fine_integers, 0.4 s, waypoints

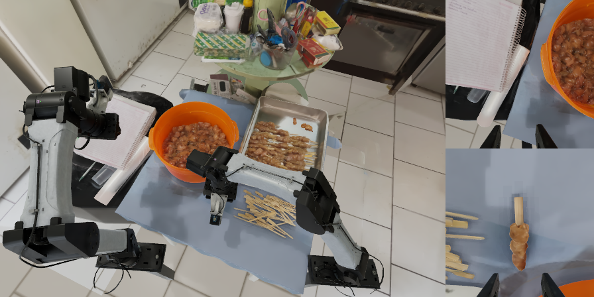R 194 61 64, 0 -1 -100, 10 99 -1, 41. L 287 383 287, 44 2 -90, 3 -100 -1, 34. Camera -105 41 853, 53 3 -85, 7 -100 1
19367,6135,6434,-1634,-31364,225,4094,28673,38274,28731,-30465,-425,-7038,3379

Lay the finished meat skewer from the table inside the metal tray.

19321,6157,6433,-1633,-31353,217,4225,27702,38883,30635,-30163,-51,-7730,3296
